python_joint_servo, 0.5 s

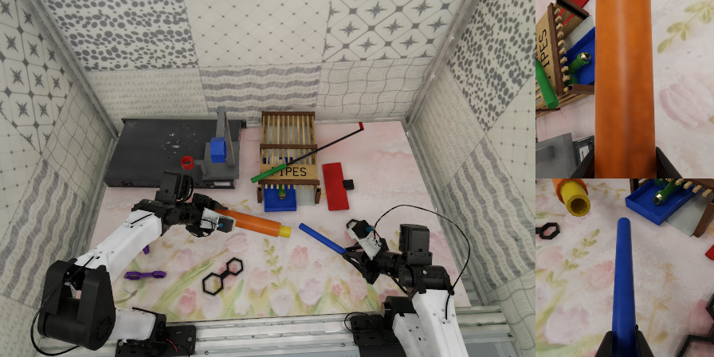R joints -7 30 21 -46 -43 -35, 170 -208 110, 49 64 -60, 72 -68 -15, 19. L joints -16 79 49 -27 31 94, 297 129 120, 29 -63 -72, -78 28 -56, 42. Camera -138 5 928, 57 -1 -82, -5 -100 -2
right.servo_j([-0.118, 0.521, 0.373, -0.798, -0.758, -0.604])
right.gripper.move(0.019)
left.servo_j([-0.282, 1.379, 0.863, -0.468, 0.538, 1.639])
left.gripper.move(0.042)

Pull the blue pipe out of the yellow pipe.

right.servo_j([1.089, 0.758, 0.293, -0.496, 0.508, 0.614])
right.gripper.move(0.000)
left.gripper.move(0.000)
